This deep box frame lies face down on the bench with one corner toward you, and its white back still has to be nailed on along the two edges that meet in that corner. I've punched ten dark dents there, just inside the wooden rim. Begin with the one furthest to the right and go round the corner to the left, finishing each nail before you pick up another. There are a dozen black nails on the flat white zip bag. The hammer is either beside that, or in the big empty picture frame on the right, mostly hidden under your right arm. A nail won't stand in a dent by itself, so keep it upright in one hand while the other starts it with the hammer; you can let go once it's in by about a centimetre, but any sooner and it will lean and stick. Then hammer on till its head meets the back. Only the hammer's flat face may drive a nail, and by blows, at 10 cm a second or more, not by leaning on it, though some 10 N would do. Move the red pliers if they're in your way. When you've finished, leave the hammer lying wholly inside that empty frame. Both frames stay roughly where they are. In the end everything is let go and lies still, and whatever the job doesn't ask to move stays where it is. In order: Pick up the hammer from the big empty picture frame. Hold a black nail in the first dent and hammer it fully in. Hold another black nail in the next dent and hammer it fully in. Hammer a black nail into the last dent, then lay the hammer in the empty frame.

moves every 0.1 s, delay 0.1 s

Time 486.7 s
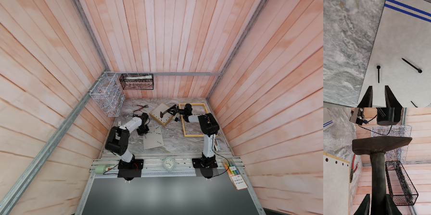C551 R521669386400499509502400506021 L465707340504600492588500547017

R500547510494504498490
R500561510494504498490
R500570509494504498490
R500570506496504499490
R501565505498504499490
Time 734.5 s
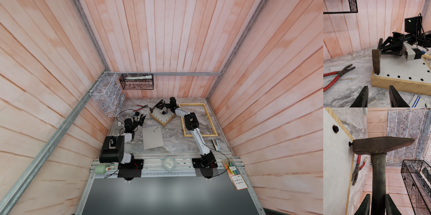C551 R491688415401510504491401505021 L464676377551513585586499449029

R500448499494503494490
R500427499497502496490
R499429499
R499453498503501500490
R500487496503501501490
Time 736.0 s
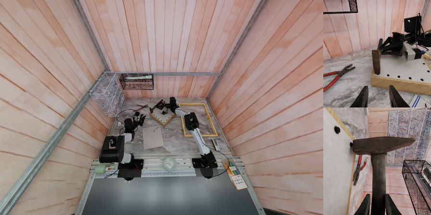C551 R491688415401510503490401503021 L464676377551513585586499449029

R500469500492503493490
R500448500494503494490
R500427499498503496490
R499429498501502498490
R499453497503501500490
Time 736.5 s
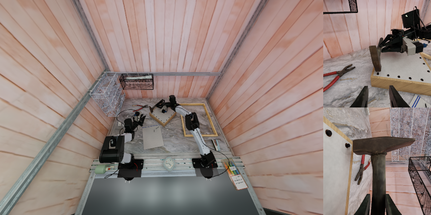C551 R492682416402517504483402513020 L464676377551513585586499449029

R499486496503501500490
R499517497
R498535497
R497537499
R496537501504501501490
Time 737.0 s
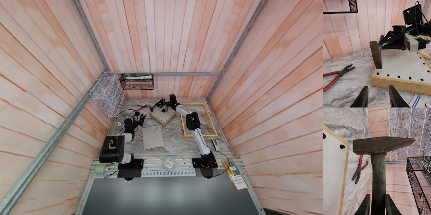C551 R492685415402518504483402513020 L464676377551513585586499449029

R496544502503500501490
R496553502
R496559501
R498533500498501498490
R499511500495503495490
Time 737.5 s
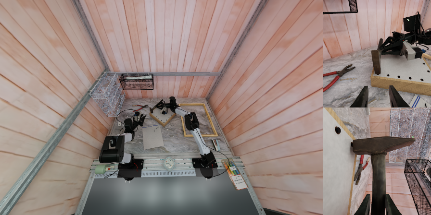C551 R491689415401511503489401503020 L464676377551513585586499449029

R500490500493504494490
R500470500493504494490
R499448500494503494490
R499427499497502496490
R499429499
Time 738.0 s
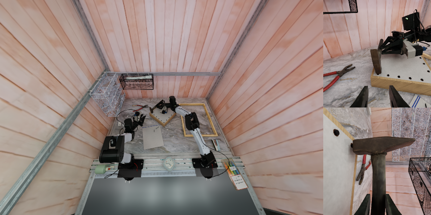C551 R492687415402517504484402512020 L464676377551513585586499449029

R499459496
R499494495
R499523496
R498537497
R497538499
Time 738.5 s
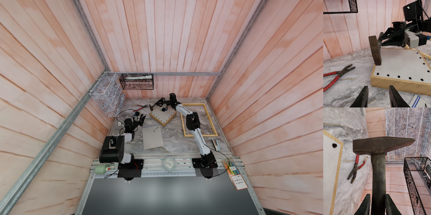C551 R492683415402518504482403514020 L464676377551513585586499449029

R496537502504501501490
R496544502504501501490
R496554502
R496560501
R497533500498501498490
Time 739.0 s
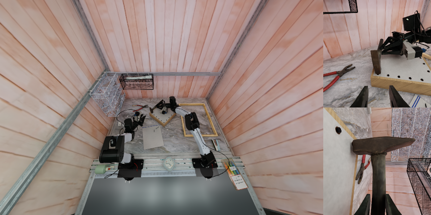C551 R492689415401514504486401506020 L464676377551513585586499449029

R499511500495502496490
R500490499492503494490
R500469499492503494490
R500448499493503494490
R499426499497503496490
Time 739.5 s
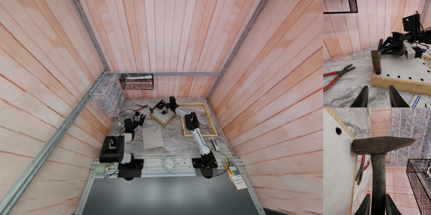C551 R492689415401517503484402511020 L464676377551513585586499449029

R499428498
R499438496503501501490
R499457494
R499474495
R498481495
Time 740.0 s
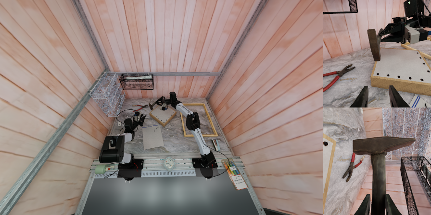C551 R492676416402517505483402511020 L464676377551513585586499449029

R498480496
R498479496
R498478497
R499479498503500501490
R499483500503500501490
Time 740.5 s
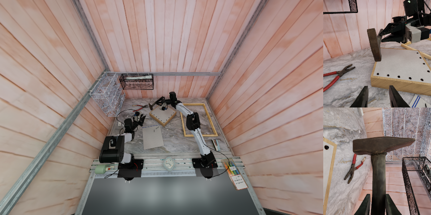C551 R491673415402518504483402512020 L464676377551513585586499449029

R500492501
R501503501
R501510501
R501511501
R501511501
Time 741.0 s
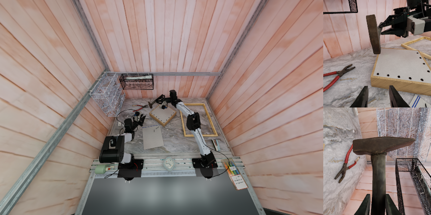C551 R491668415402517505484402509020 L464676377551513585586499449029

R500510501
R501510501
R501510501
R500509501
R500506501
R500504501
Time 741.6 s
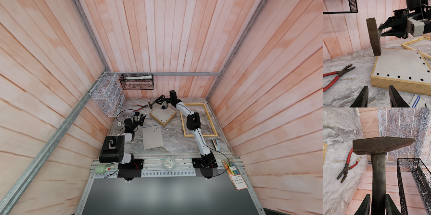C551 R491669415402517505483402510020 L464676377551513585586499449029

R500504501
R514505499498505500490
R527505496496510499490
R538501494495513499490
R543478498500515502490
R544461503505516504490
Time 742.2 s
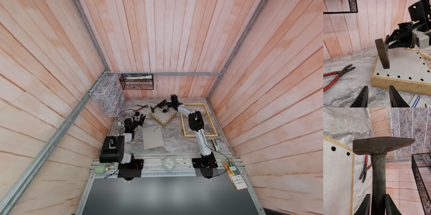C551 R500682410404526511477406526020 L464676377551513585586499449029

R543458502506516504490
R541464500505516504490
R540475498502516503490
R540483498500516502490
R540486499499516502490
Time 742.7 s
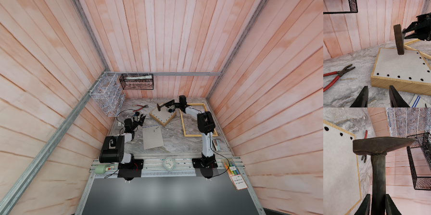C551 R518675408409527530483407531020 L464676377551513585586499449029

R540485499500516502490
R541483499500516502490
R543482500501516501490
R543482500501516501490
R542484499501516501490
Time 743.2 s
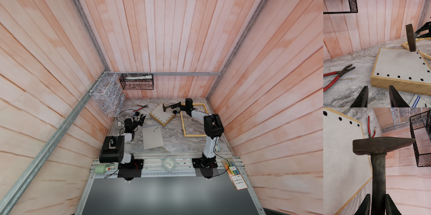C551 R535676404417532545487409540020 L464676377551513585586499449029

R541487498500516501490
R541490498500515501490
R542492499499515501490
R542495499499516501490
R542499499498516500490
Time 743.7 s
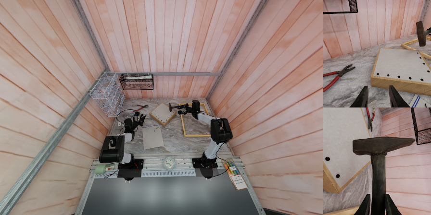C551 R550675401426535557493411546020 L464676377551513585586499449029

R540504498498516500490
R540508498498516500490
R539512499497516500490
R539513500498516500490
R539511502499516500490
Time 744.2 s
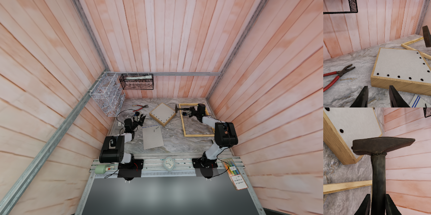C551 R567682398441543568502416555020 L464676377551513585586499449029

R539510502500516500490
R538509503501516500490
R538508503501516499490
R539508503502516499490
R539508503502516499490
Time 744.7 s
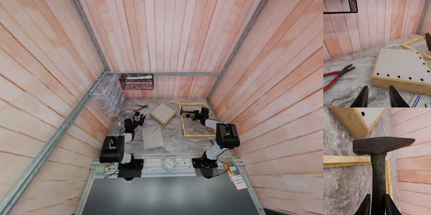C551 R582692395456551574511421560020 L464676377551513585586499449029

R533504505495513502490
R526501507489509506490
R519499509483506509490
R516500509480505511490
R513509505476503513490
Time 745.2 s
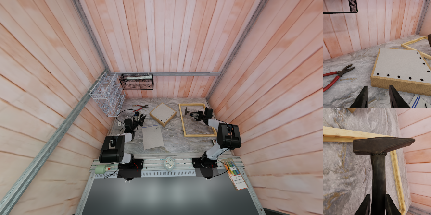C551 R594691396465558573521429567020 L464676377551513585586499449029

R509521498471502515490
R506529493467502517490
R504529490467502518490
R502526490467501518490
R501525489468501519490
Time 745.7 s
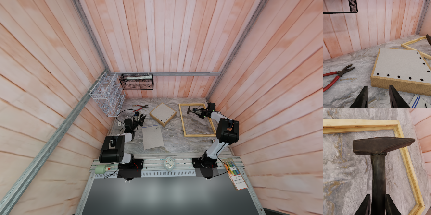C551 R600696398461574556533455583020 L464676377551513585586499449029

R497526487467502519490
R494528484467502520490
R489529481465503521490
R486528480465503521490
R485521479472502519490
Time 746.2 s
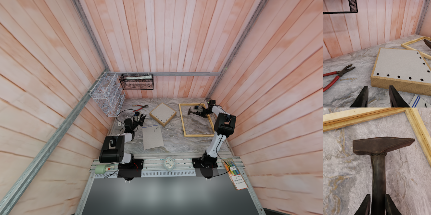C551 R604703400454582534541485590020 L464676377551513585586499449029

R485518478479501516490
R485516478484501514490
R486515483488501512490
R487516486489501511490
R487518486490500511490
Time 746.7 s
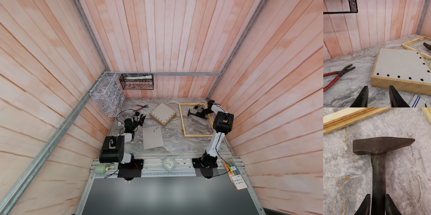C551 R603705398451583527543495590020 L464676377551513585586499449029

R487521486490500511490
R487523486490500511490
R487522485490500511490
R487520484490500511490
R487517484490500511490
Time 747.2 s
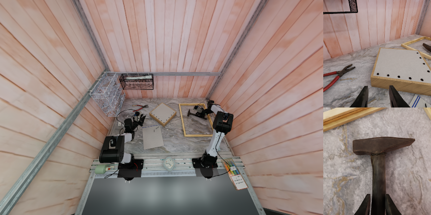C551 R603707398451583528543495590020 L464676377551513585586499449029

R487516484490500511490
R487516484490500511490
R487516484489500511490
R488514485490500510490
R490508487492500508490
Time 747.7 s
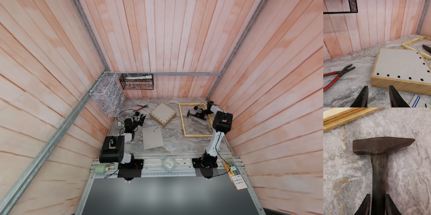C551 R602710398448581525543499590020 L464676377551513585586499449029

R494503490495500504490
R496502493496500503490
R497502495497500502490
R498502497
R499502498
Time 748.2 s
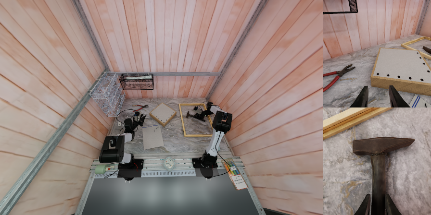C551 R600711395443579521543506590020 L464676377551513585586499449029

hold
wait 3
R501500500500500499532
R501499500500500499532
R502496500500500499526
R504494500
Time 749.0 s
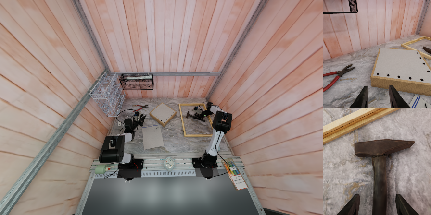C551 R599710395441578521543508590051 L464676377551513585586499449029

R507487500500500496500
R509480501501500496500
R513466501502500495500
R516454499502500495500
R517441497503500495500
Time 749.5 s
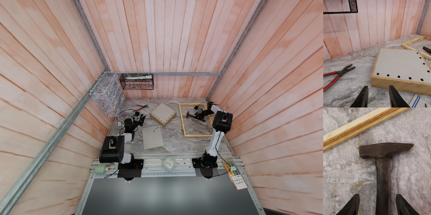C551 R600705394440577519543512589051 L464676377551513585586499449029

R516432495503499495500
R511446494503498495500
R507464493502498495500
R503483491501498495500
R504490493501498495500
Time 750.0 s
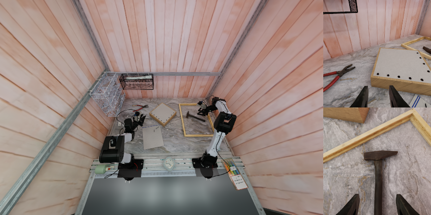C551 R603690394440577520544511589051 L464676377551513585586499449029

R505490497503498494500
R505490498503499494500
R505491499503499494500
R506493499503499495500
R505498499501500496500
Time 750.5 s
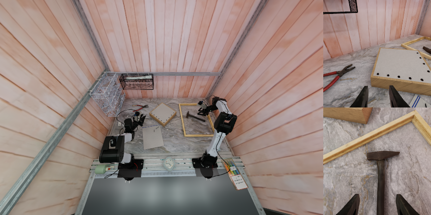C551 R603688394440578521543509590051 L464676377551513585586499449029

R504503500500500497500
R503504500
R502504501
R501503501
R500502501
